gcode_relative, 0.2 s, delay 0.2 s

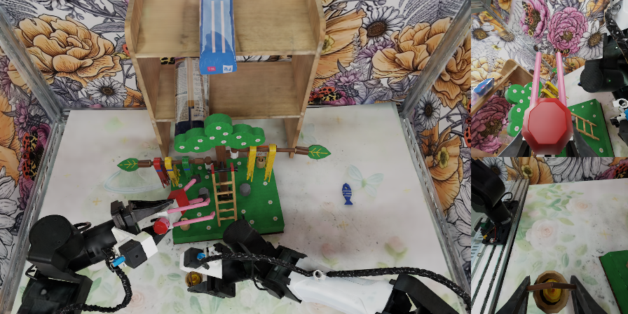R 181 97 116, -5 85 -53, 100 2 -7, 47. L 244 122 334, 42 -91 0, -64 -29 -71, 34. Camera -8 14 926, 53 -2 -85, -2 -100 1

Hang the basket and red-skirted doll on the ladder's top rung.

T1 G91 G1 X-4.4 Y-8.1 Z24.9 A-0.4 B-0.2 C-0.7 S39.2
T2 G91 G1 X0.0 Y0.0 Z0.0 A0.0 B0.0 C0.0 S23.0
